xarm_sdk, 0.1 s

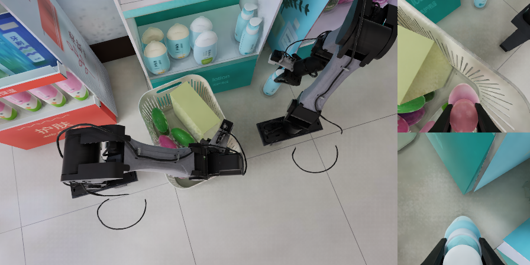R 218 -379 -51, 29 45 -84, 83 -55 0, 40. L -6 -67 31, 39 -41 -83, -67 -74 4, 28. Camera -153 43 854, 25 -7 -97, -27 -96 0
right.set_servo_cartesian([218.2, -379.2, -51.4, -179.8, -32.5, 56.4])
right.set_gripper_position(366)
left.set_servo_cartesian([-5.7, -67.0, 31.1, 176.9, -34.1, -40.6])
left.set_gripper_position(258)

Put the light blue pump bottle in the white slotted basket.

right.set_servo_cartesian([215.1, -375.6, -51.1, -178.6, -31.9, 56.2])
right.set_gripper_position(246)
left.set_servo_cartesian([15.6, -80.7, 9.8, 179.1, -37.5, -40.3])
left.set_gripper_position(136)
